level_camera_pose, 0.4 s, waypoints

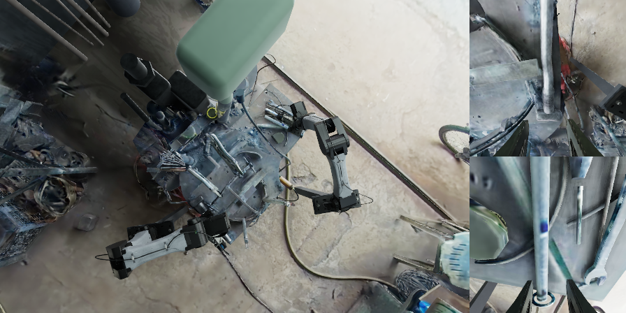R 309 1484 235, -4 100 4, 44 -1 90, 37. L -114 1109 -201, 4 100 -4, -76 1 -64, 42. Camera 2073, -1 100 5, 100 1 0
R577871309496600504544499590037 L471777200504600496424501436042

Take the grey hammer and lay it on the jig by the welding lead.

R578878307498600500544501590038
